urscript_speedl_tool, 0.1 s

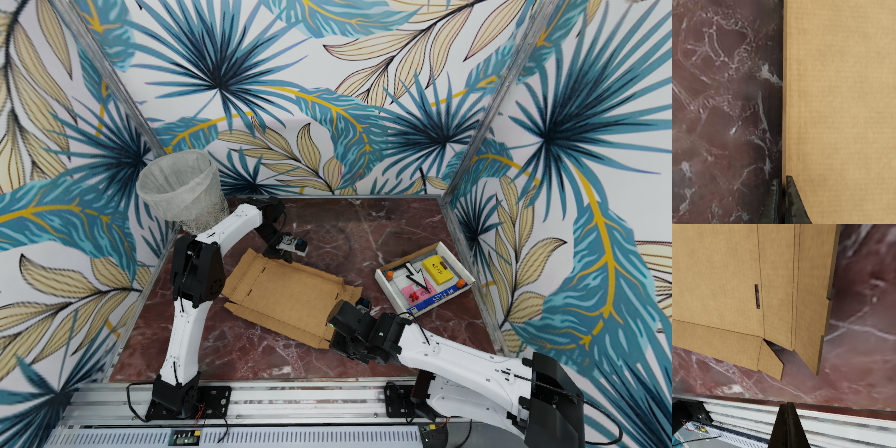R 20 722 158, -36 92 12, 86 38 -33, 0. L -154 755 438, 39 90 -21, -35 -7 -94, 3. Camera 798, 1 78 62, 100 -1 0

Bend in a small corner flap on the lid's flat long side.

speedl(in_tool([0.000, 0.001, 0.000, 0.25, -0.02, 0.01]), a=5) # right
rq_move(255) # right
speedl(in_tool([0.000, 0.000, 0.000, 0.00, 0.00, 0.00]), a=5) # left
rq_move(255) # left
